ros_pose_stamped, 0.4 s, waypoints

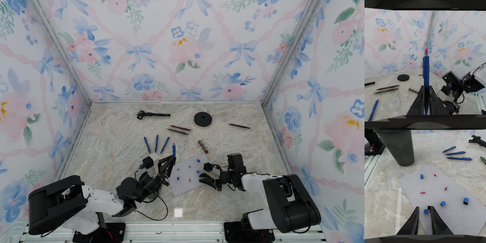R 214 -126 44, 17 84 -51, 98 -21 -1, 23. L 215 9 239, 69 -68 24, -72 -66 19, 9. Camera -126 -18 888, 63 -1 -78, -1 -100 1
right_pose: {position: {x: 0.2142, y: -0.1256, z: 0.0440}, orientation: {x: -0.679, y: -0.543, z: -0.380, w: 0.315}}
right_gripper: {position: 0.0228}
left_pose: {position: {x: 0.2152, y: 0.0086, z: 0.2386}, orientation: {x: 0.592, y: -0.177, z: 0.694, w: 0.370}}
left_gripper: {position: 0.0094}

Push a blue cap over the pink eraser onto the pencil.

right_pose: {position: {x: 0.2153, y: -0.1256, z: 0.0381}, orientation: {x: -0.679, y: -0.541, z: -0.382, w: 0.316}}
right_gripper: {position: 0.0238}
left_pose: {position: {x: 0.2153, y: 0.0088, z: 0.2386}, orientation: {x: 0.595, y: -0.177, z: 0.691, w: 0.371}}
left_gripper: {position: 0.0000}
